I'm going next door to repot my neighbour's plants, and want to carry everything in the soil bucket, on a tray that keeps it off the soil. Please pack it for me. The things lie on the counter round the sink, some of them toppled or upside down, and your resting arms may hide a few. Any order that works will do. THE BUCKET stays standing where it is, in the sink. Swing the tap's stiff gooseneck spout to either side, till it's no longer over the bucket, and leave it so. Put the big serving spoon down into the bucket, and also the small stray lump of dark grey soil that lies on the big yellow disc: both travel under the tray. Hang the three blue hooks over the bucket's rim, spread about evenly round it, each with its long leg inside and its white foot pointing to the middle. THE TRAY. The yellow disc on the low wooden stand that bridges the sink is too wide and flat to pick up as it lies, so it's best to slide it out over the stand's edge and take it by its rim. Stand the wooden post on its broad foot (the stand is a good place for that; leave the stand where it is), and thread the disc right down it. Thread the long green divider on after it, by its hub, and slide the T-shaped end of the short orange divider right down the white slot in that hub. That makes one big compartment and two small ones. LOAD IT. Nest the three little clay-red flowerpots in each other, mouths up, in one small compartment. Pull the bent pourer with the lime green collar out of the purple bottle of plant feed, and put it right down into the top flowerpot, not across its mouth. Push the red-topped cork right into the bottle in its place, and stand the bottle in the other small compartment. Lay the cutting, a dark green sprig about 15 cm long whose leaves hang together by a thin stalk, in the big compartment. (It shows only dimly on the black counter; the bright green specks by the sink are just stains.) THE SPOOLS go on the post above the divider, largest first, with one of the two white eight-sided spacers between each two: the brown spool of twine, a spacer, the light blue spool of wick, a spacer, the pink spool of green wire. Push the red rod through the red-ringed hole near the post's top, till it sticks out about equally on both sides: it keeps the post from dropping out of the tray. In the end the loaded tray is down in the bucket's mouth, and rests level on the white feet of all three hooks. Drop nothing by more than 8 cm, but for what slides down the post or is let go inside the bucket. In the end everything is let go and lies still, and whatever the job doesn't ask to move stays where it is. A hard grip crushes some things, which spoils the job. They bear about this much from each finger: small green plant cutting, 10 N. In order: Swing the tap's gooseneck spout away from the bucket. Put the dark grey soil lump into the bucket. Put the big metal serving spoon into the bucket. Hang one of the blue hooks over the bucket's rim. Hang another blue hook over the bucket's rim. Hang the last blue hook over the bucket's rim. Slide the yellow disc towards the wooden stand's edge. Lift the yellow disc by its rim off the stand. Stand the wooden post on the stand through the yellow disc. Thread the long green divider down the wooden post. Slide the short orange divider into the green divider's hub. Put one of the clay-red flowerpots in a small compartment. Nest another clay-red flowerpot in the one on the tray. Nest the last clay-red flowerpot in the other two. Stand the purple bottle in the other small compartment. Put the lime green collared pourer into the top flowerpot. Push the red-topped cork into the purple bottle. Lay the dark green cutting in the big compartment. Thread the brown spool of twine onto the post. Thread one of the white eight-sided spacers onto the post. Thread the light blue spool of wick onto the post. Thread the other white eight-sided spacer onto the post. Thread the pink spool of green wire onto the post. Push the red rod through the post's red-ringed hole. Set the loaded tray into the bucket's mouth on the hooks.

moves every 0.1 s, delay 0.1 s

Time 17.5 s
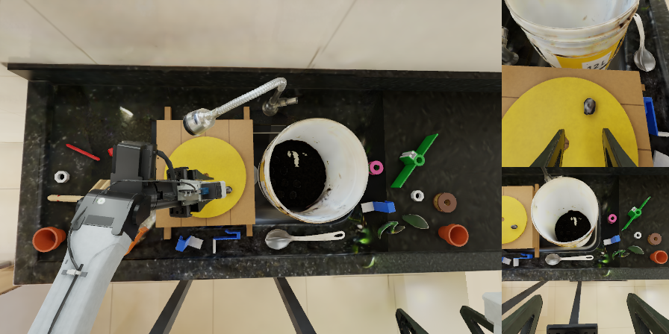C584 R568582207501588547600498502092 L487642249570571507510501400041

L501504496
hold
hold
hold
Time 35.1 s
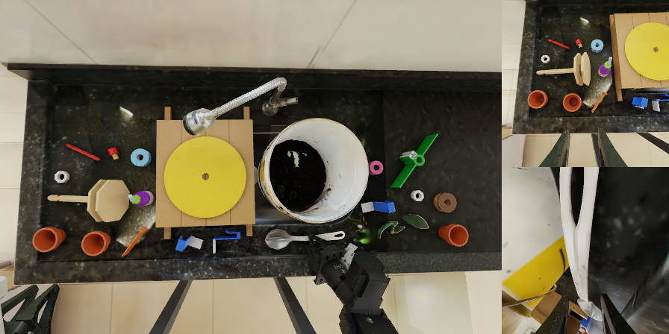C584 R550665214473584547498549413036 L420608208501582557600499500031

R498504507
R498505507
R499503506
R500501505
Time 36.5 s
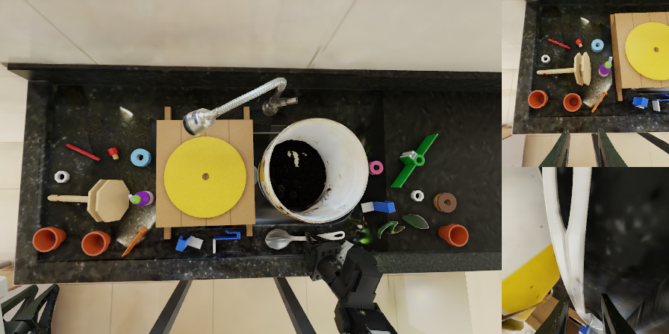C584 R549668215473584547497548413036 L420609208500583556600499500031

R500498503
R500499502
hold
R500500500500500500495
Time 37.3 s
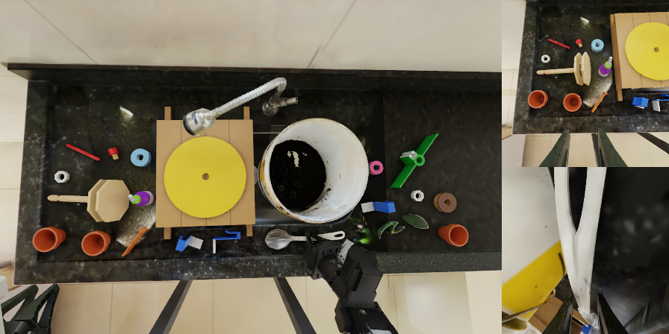C584 R550667216473583548497549413023 L420609208500583556600499500031

R500500499500499500490
R500500499500499500490
R500500499500499500493
R499500499500500500494
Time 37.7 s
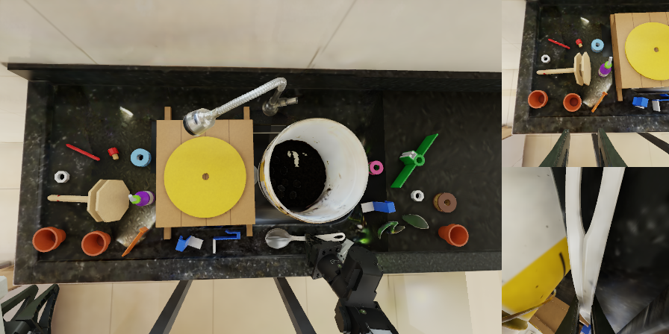C584 R550667216473583548498549413012 L420609208500583556600499500031

R499500499500500500495
R500500499499500500495
R500500499499500500505
hold
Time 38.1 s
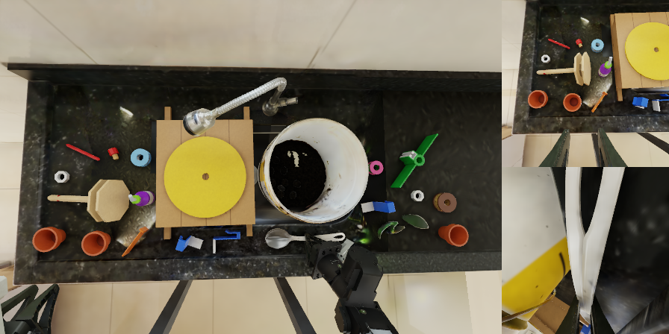C584 R550667216473584548498549413012 L420609208500583556600499500031

hold
hold
R500484501501500500500
R500468502502500500500
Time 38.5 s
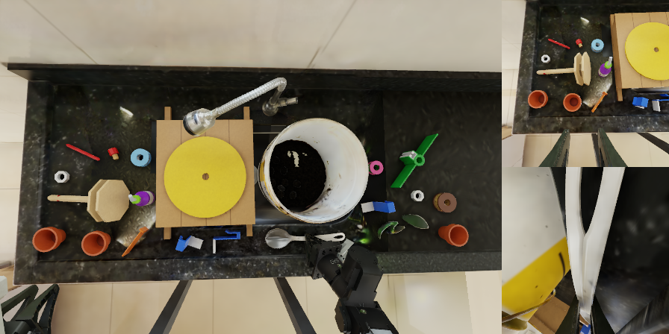C584 R549667215473585546498547412012 L420609208500583556600499500031

R500448511506498497500
R500433525510496495500
R500426532511493491500
R499425531510491489500
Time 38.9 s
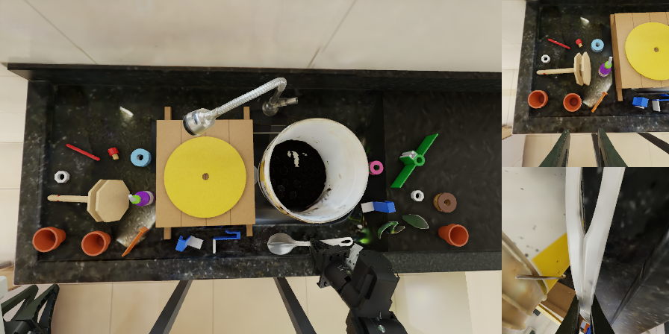C584 R549651217474586544502546411012 L420609208500583556600499500031

R499425531510491488500
R499425531511491488500
R499429532510491487500
R500432532509490487500
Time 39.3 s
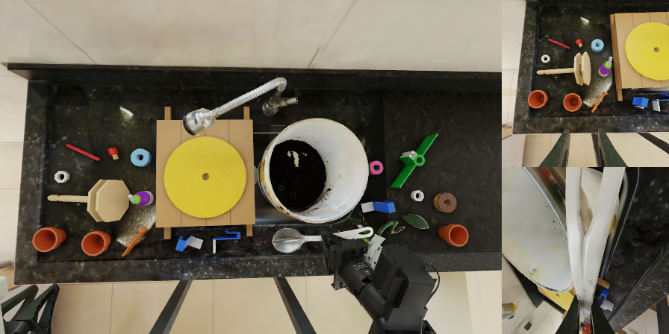C584 R549628225479586546515549414012 L420609208500583556600499500031

R499437539508490486500
R499445544507489486500
R498463547506490487500
R498478547506491488500
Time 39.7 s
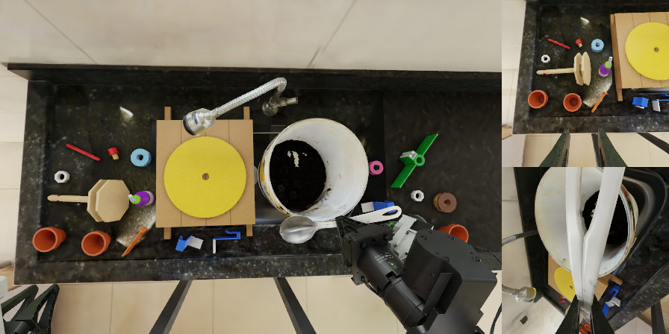C584 R549609239484586549530552420012 L420609208500583556600499500031

R498489545505492488500
R498495531503495491500
R498502530504495492500
R498508533506494491500
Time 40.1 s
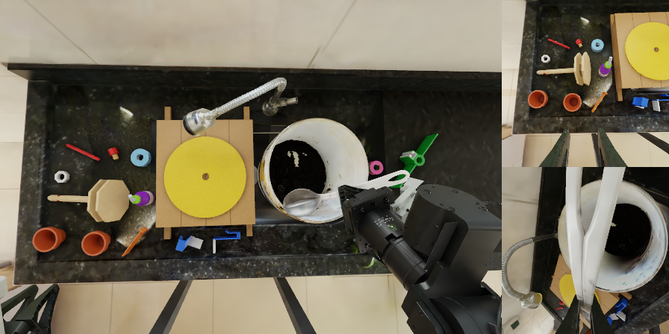C584 R549608250488586550540550423012 L420609208500583556600499500031

R497514540507493490500
R497512530504494492500
R498519516503495492500
R499525509503495492500
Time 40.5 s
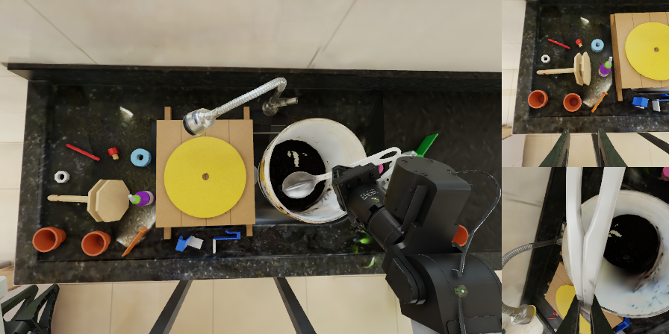C584 R549614260491584553548550428012 L420609208500583556600499500031

R499537502501495492500
R499540495497496493500
R499543495498496492500
R499545498500495492500
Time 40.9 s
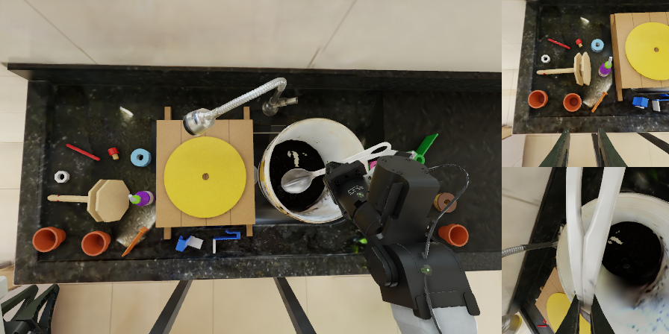C584 R549622262494583556554550432012 L420609208500583556600499500031

R500552495499494491500
R500546493497495492500
R500546493497496493500
R499544495499497495500
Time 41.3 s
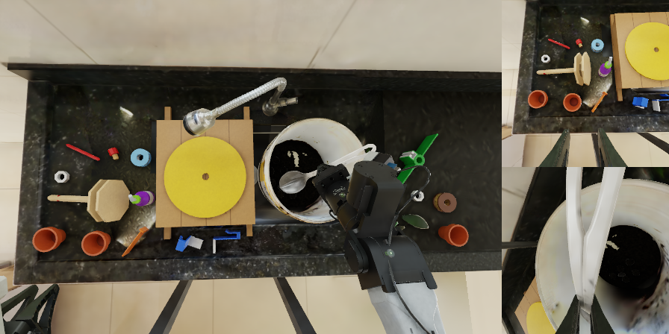C584 R549635262497582556561547436012 L420609208500583556600499500031

R499544494498498495500
R499538492497498496500
R499532494498499497500
R499526497
